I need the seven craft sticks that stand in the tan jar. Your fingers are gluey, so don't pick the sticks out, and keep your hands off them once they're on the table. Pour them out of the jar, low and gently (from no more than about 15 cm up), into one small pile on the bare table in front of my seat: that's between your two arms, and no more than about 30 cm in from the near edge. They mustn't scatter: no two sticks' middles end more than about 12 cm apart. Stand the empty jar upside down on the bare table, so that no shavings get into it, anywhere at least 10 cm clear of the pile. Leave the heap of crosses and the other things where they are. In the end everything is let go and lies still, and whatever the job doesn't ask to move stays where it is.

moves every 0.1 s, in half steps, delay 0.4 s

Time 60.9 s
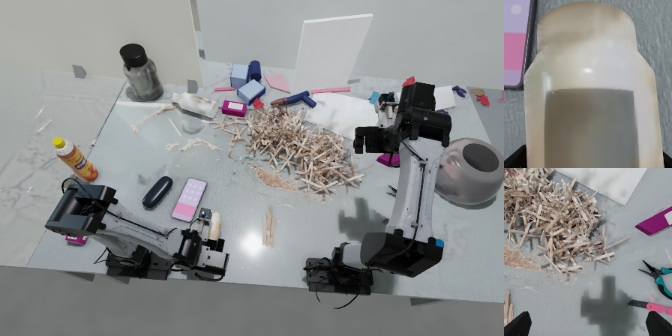C559 R584662368501589546600500497095 L465731321505582557598507481094

L508482515516498490500
L506484513513500494500
L506486513513500496500
L505488511510502497500
L505492507506502497500
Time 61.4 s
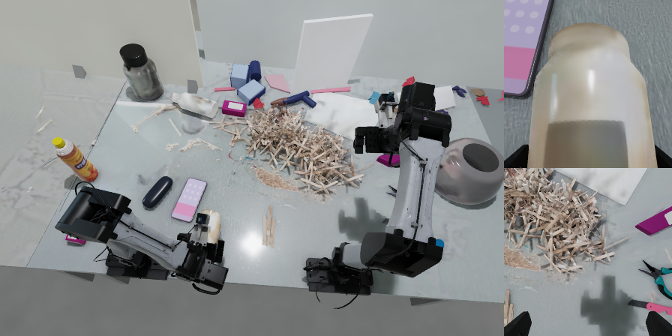C559 R584662369501589546600500497095 L466730323507575566599503485094

L503494505
hold
hold
hold
hold
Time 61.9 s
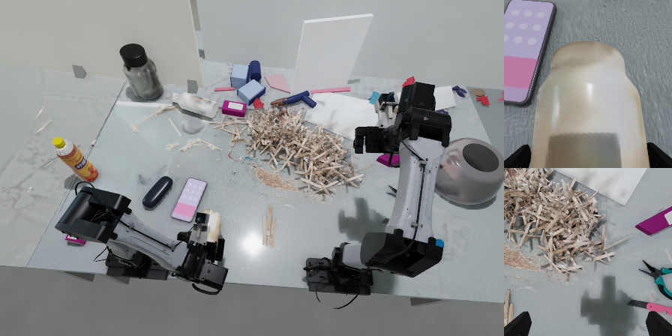C559 R584662369501589546600500497095 L466728325509571570599502485094

L500500498498500500460
L500502498498500500460
L500502498500500500460
L500502498500500500460
L500502498500500500460
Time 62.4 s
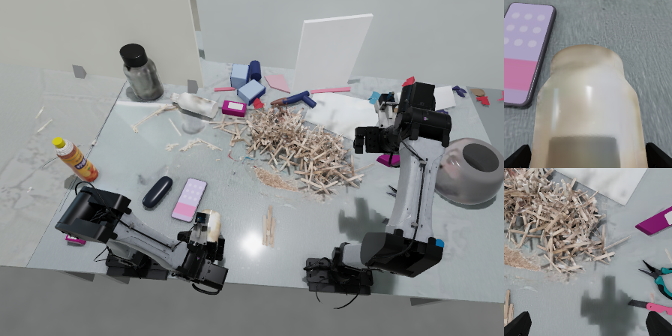C559 R584662369501589546600500497095 L466728325510570570599501485079

L500488500490498501490
L500474500481496503490
L500458500469492504490
L502446500463490505490
L508440503459492504490
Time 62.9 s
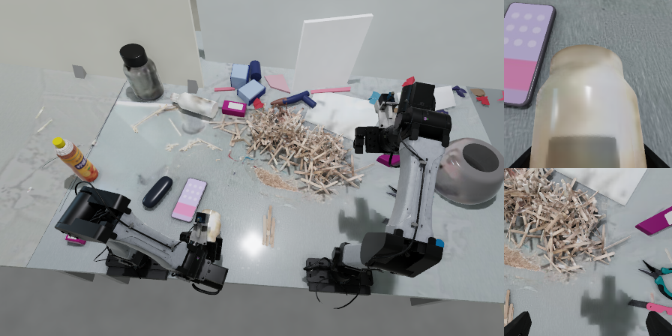C559 R584662369501589546600500497095 L466728325510571570599501485080

L506444501455494506490
L502452500452496507490
L503458496451496507490
L505460493449496503490
L509458491450496499490
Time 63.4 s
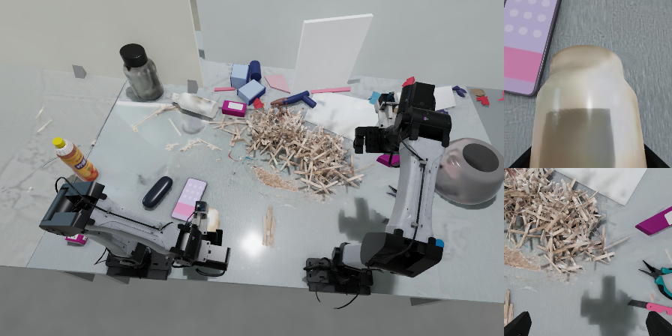C559 R584662369501589546600500497095 L466721326504586551600499494080

L514460490448496497490
L516462488446496494490
L516472488447496492490
L516480486445496492490
L516486484445496490490
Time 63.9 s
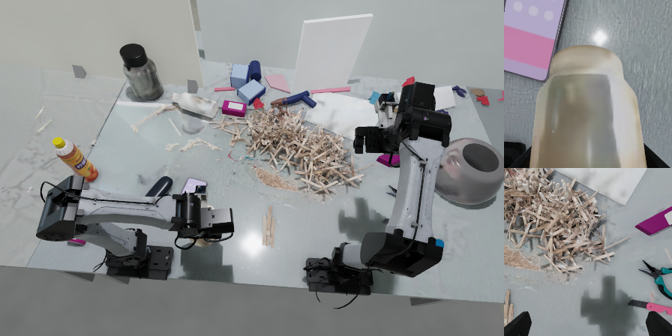C559 R584662369501589546600500497095 L465715327496597523600503502080

L520484485443496486490
L524484485444494484490
L526482486444494482490
L526482486442494482490
L527480484440492481490
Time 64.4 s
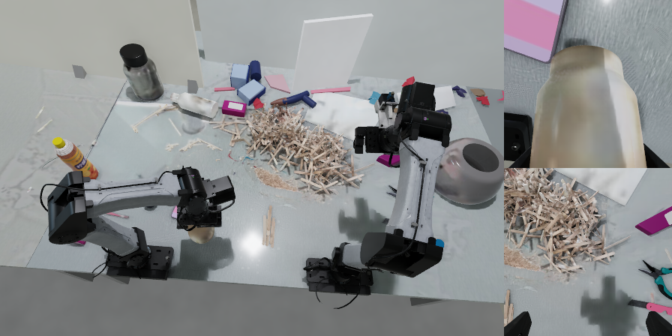C559 R584662369501589546600500497095 L464714327496600493599505509080

L525480483440492481490
L525482481440490481490
L523486479444490480490
L521486477450490481490
L521484477454490481490
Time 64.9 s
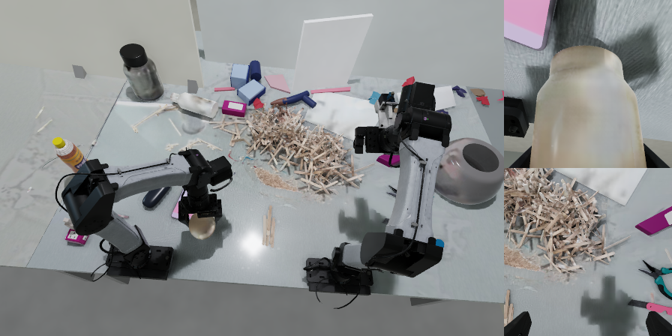C559 R584662369501589546600500497095 L465716329500593464599505514080

L521478477464492485490
L521478477466490485490
L521480479467490487490
L519482480469488488490
L517482482473490490490
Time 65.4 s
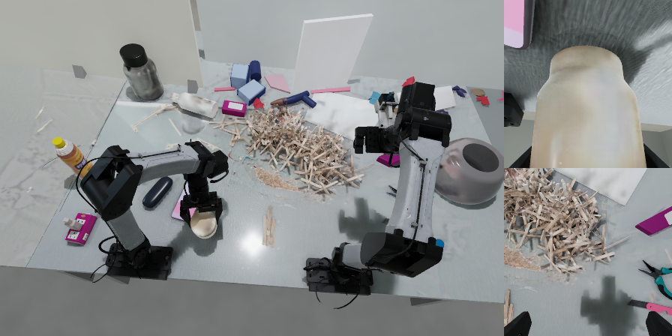C559 R584662369501589546600500497095 L465720329506584446599504516080

L516480484479490491490
L516480484481492493490
L516480484483490494490
L516480484483490494490
L514480486485492494490
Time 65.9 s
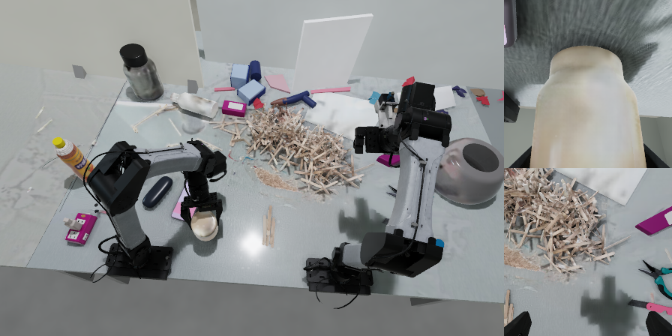C559 R584662369501589546600500497095 L466720328509579440599502517080

L514480488486492496490
L510482489488494496490
L507486493490496497490
L503492494494496499490
L501496496
